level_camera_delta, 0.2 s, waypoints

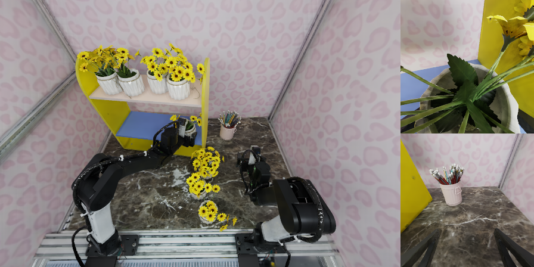R 253 687 421, 1 25 97, 100 1 -1, 94. L -67 619 529, 40 29 87, 91 0 -42, 93. Camera 799, 0 77 64, 100 0 0

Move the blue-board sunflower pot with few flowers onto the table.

R500500500 L499496500501500499497
